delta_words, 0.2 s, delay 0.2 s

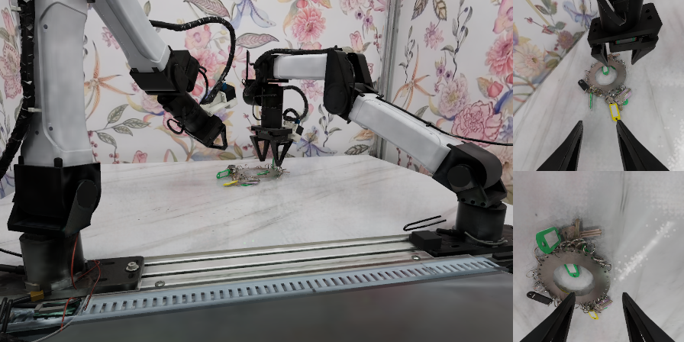R 38 173 886, -2 100 3, 64 4 -77, 62. L -98 113 802, 41 61 68, 69 28 -67, 45. Camera 230, 0 23 97, 100 0 0

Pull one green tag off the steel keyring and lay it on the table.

R left 3 down 43 near 6 tipnear 2 ccw 1 tipright 1 close 1 L tipaway 0 close 2
